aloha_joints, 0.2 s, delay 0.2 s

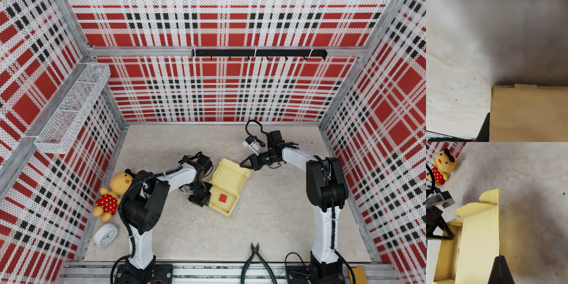R joints 12 127 90 -33 -55 -21, 430 -74 80, 2 85 -53, 69 -40 -61, 1. L joints -30 111 71 -50 19 -90, 265 90 26, -18 -28 -94, 87 -49 -2, 2. Camera -96 57 911, 62 1 -78, 1 -100 0
[-0.522, 1.935, 1.232, -0.876, 0.336, -1.573, 0.02, 0.206, 2.218, 1.563, -0.571, -0.968, -0.358, 0.01]

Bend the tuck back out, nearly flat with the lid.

[-0.520, 1.940, 1.248, -0.895, 0.336, -1.580, 0.00, 0.159, 2.413, 1.795, -0.847, -1.133, -0.397, 0.00]
